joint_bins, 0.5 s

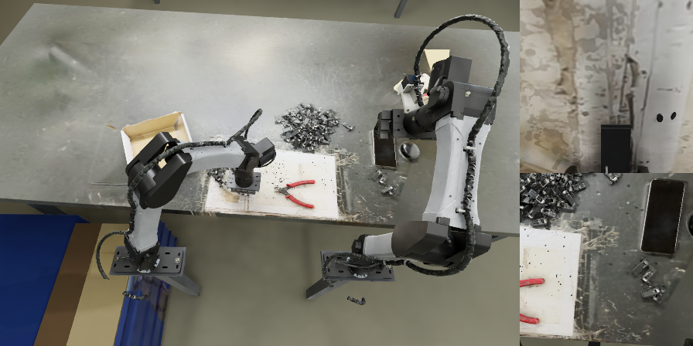R joints -12 78 98 -84 -6 -12, 276 -353 308, 45 2 -89, 2 -100 -1, 93. L joints -50 115 76 -52 0 -45, 231 36 17, 0 1 -100, -9 -100 -1, 35. Camera -173 -4 872, 49 -1 -87, 2 -100 2

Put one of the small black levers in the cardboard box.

128 128 128 128 128 128 255 128 128 129 128 128 128 96
